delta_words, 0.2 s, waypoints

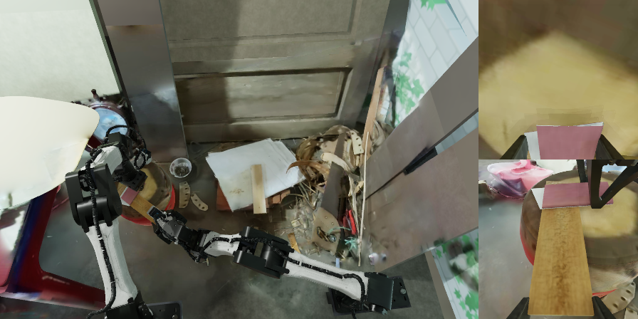R -305 1062 275, -74 43 51, 57 -1 82, 49. L -407 1051 401, -5 100 -5, 89 2 -45, 55. Camera 1307, -2 90 43, 100 2 0

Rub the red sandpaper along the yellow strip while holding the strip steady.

R right 0 tipaway 0 close 42 L left 1 up 12 near 12 tipnear 3 ccw 1 tipright 1 close 40
